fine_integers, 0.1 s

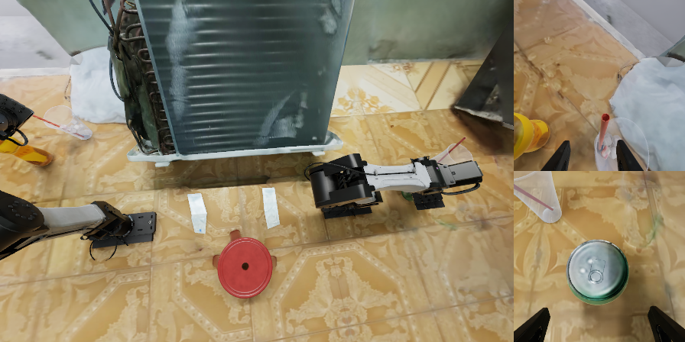R -4 -612 108, -1 -67 -74, -100 2 0, 95. L 328 615 188, 62 43 -65, 69 -70 20, 43. Camera -82 7 696, 32 -11 -94, -12 -99 7
-396,-61248,10768,17675,-18086,6874,9460,32811,61525,18796,-24738,-11526,-12410,4319

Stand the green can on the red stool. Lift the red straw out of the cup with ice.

-416,-64055,9301,17519,-17739,7277,9460,34885,62223,18025,-24985,-11239,-12815,4198
